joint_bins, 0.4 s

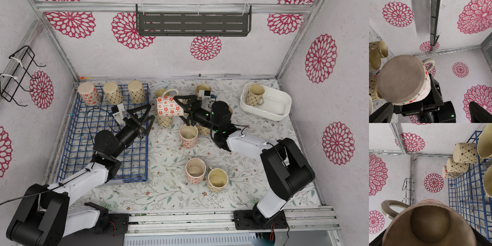R joints 30 98 53 42 -26 86, 392 5 240, 56 83 -5, 1 -7 -100, 80. L joints -20 74 26 55 21 -88, 335 109 271, 73 -67 12, -16 1 99, 91. Camera -104 0 913, 52 -2 -85, -3 -100 1

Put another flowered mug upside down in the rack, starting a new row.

128 128 128 128 129 128 107 128 128 127 129 128 127 255
